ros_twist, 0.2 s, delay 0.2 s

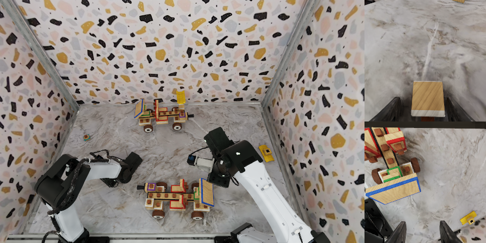R 194 -206 224, 24 11 -97, 93 -31 19, 45. L 307 277 16, 40 67 -62, 86 -51 -1, 58. Camera -118 -107 907, 63 2 -77, 0 -100 -3

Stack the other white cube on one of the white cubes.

right_twist: {linear: {x: 0.000, y: 0.000, z: 0.000}, angular: {x: 0.00, y: 0.00, z: 0.00}}
right_gripper: {position: 0.045}
left_twist: {linear: {x: -0.004, y: 0.001, z: 0.001}, angular: {x: 0.00, y: 0.02, z: 0.00}}
left_gripper: {position: 0.047}
